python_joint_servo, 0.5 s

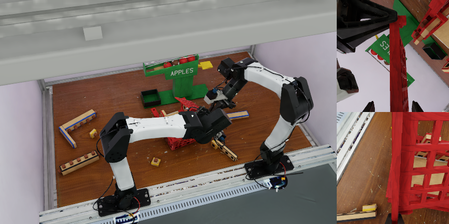R joints 21 84 70 -70 -43 -88, 211 -109 183, -15 65 -74, 95 31 8, 5. L joints -87 85 72 -41 -60 77, 161 -30 256, 88 -26 -41, -14 67 -73, 37. Camera -598 311 1164, 65 -19 -74, -27 -96 1
right.servo_j([0.375, 1.466, 1.228, -1.227, -0.745, -1.539])
right.gripper.move(0.005)
left.servo_j([-1.524, 1.489, 1.263, -0.717, -1.049, 1.346])
left.gripper.move(0.037)

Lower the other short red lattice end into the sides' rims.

right.gripper.move(0.000)
left.servo_j([-1.476, 1.498, 1.225, -0.610, -0.996, 1.410])
left.gripper.move(0.038)
